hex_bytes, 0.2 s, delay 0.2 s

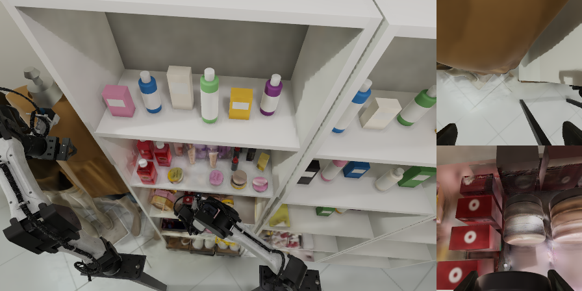R -84 1211 448, -1 70 71, 99 11 -9, 61. L -493 653 426, 6 88 47, 100 -2 -9, 94. Camera 1315, 2 82 57, 100 -2 0

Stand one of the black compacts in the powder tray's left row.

81E7EC80580F80680860B800800800800800800000
